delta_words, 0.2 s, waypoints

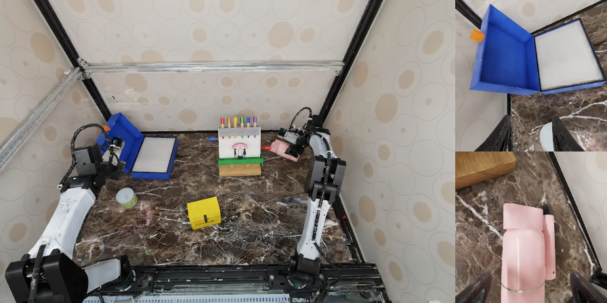R 317 798 699, -29 81 51, 46 -35 82, 84. L -432 654 485, -14 61 78, 91 39 -14, 45. Camera 897, 0 77 64, 100 0 0

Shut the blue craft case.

R left 5 down 4 near 3 tipnear 1 ccw 2 tipleft 2 open 1 L left 12 up 20 away 22 tipaway 3 ccw 2 tipright 6 open 1
